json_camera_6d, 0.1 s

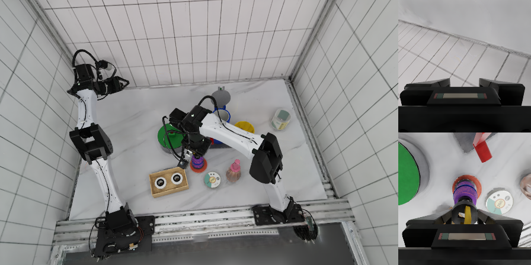R -9 78 871, 1 50 87, 87 42 -25, 39. L -365 -237 1023, 53 -32 78, -81 8 58, 47. Camera 933, -2 -50 -86
{"right": {"position": [-0.009, 0.078, 0.871], "rotation": [0.488, -0.759, 0.431, 0.873, 0.420, -0.249], "gripper": 0.039}, "left": {"position": [-0.365, -0.237, 1.023], "rotation": [0.252, 0.944, 0.215, -0.807, 0.083, 0.585], "gripper": 0.047}}

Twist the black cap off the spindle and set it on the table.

{"right": {"position": [-0.003, 0.075, 0.858], "rotation": [0.486, -0.760, 0.432, 0.873, 0.407, -0.267], "gripper": 0.034}, "left": {"position": [-0.365, -0.237, 1.023], "rotation": [0.252, 0.943, 0.216, -0.808, 0.083, 0.583], "gripper": 0.047}}
